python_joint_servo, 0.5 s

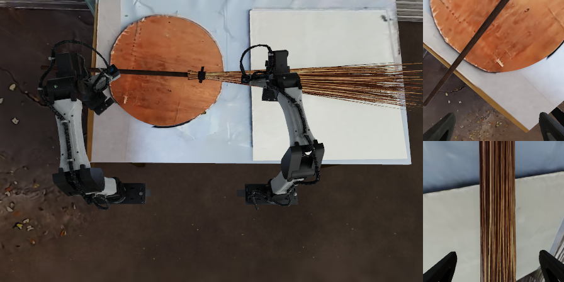R joints 7 103 89 -55 8 -81, 417 -271 148, 36 -9 -93, 93 -4 37, 93. L joints 10 93 97 -79 12 59, 334 322 229, 28 -17 -94, -76 -64 -11, 94. Camera 8 18 1278, 16 -6 -99, 0 -100 6
right.servo_j([0.118, 1.803, 1.549, -0.958, 0.135, -1.414])
right.gripper.move(0.093)
left.servo_j([0.171, 1.620, 1.685, -1.382, 0.218, 1.033])
left.gripper.move(0.094)

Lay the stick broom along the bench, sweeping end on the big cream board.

right.servo_j([0.061, 1.788, 1.493, -0.898, 0.103, -1.505])
right.gripper.move(0.094)
